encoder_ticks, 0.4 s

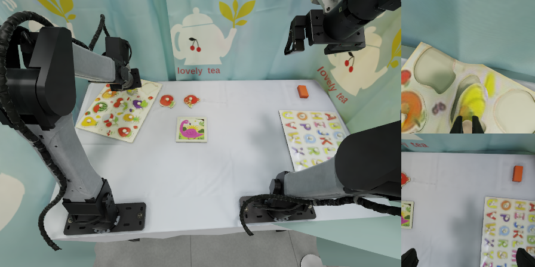R joints -13 78 99 -84 -7 -12, 279 -274 313, 47 1 -88, 1 -100 -1, 93. L joints -4 109 61 -1 -10 -10, 472 223 54, 66 13 -74, 18 -98 -1, 11. Camera -104 3 580, 54 -6 -84, -6 -100 3
1897,2933,3173,1093,1970,1912,93,1998,3283,2740,2035,1933,1929,11

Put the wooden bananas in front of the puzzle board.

1897,2933,3173,1093,1970,1912,93,1913,3165,2618,2022,1879,1860,0
